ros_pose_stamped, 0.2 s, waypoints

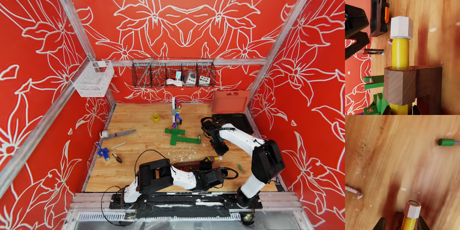R 242 -220 95, -4 -32 -95, -94 -32 15, 34. L 201 -138 57, 85 -30 -44, -47 -6 -88, 23. Camera -138 59 881, 65 1 -76, 0 -100 -1
right_pose: {position: {x: 0.2421, y: -0.2200, z: 0.0951}, orientation: {x: 0.809, y: -0.564, z: 0.077, w: 0.144}}
right_gripper: {position: 0.0336}
left_pose: {position: {x: 0.2006, y: -0.1379, z: 0.0572}, orientation: {x: -0.561, y: 0.636, z: -0.462, w: 0.259}}
left_gripper: {position: 0.0234}

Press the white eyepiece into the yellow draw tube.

right_pose: {position: {x: 0.2385, y: -0.2220, z: 0.0998}, orientation: {x: 0.819, y: -0.549, z: 0.085, w: 0.143}}
right_gripper: {position: 0.0333}
left_pose: {position: {x: 0.2015, y: -0.1362, z: 0.0572}, orientation: {x: -0.561, y: 0.635, z: -0.460, w: 0.264}}
left_gripper: {position: 0.0130}
